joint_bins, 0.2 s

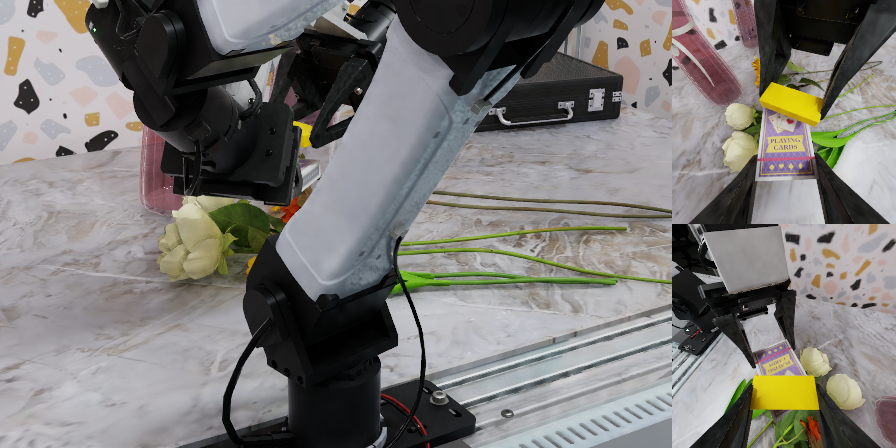R joints 47 128 108 -30 -49 -43, 289 183 147, -25 82 -52, 95 30 0, 60. L joints 12 57 29 -26 46 43, 252 238 111, 56 -62 -55, -73 -68 3, 60. Camera -522 598 400, 81 -46 -36, -49 -87 0

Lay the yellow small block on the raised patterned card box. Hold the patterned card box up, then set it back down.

129 133 135 123 127 125 126 128 129 128 127 128 128 126
